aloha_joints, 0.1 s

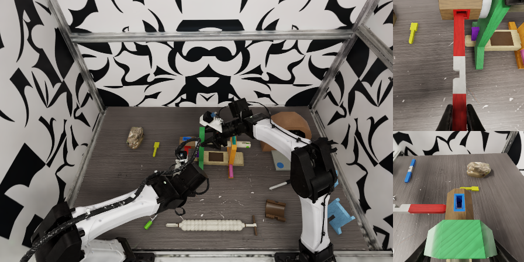R joints 25 121 98 -27 -49 -43, 418 33 171, 5 86 -50, 100 -5 1, 64. L joints -53 74 49 -32 -31 -40, 251 110 137, 66 -4 -75, -6 -100 -1, 15. Camera -126 59 882, 63 0 -78, 0 -100 0
[-0.918, 1.299, 0.860, -0.567, -0.547, -0.699, 0.17, 0.433, 2.105, 1.705, -0.477, -0.864, -0.743, 0.71]

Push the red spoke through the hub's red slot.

[-0.898, 1.314, 0.880, -0.554, -0.530, -0.680, 0.00, 0.433, 2.105, 1.705, -0.478, -0.864, -0.744, 0.55]
